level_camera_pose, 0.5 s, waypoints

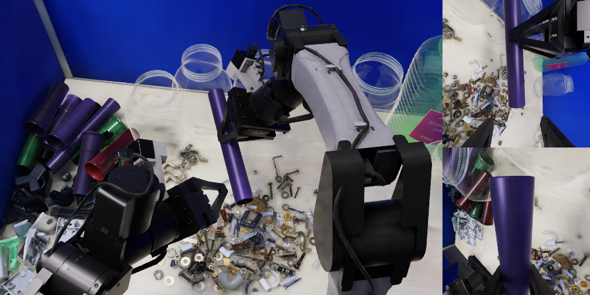R 15 655 439, -56 83 3, 81 53 25, 27. L -20 629 310, 60 50 62, 65 -76 0, 53. Camera 811, 0 85 53, 100 0 0
R504664360444583503581553525027 L495657328560550562565424500053

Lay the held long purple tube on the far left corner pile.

R502657357440580504577557528000 L495655328560547565564423498052
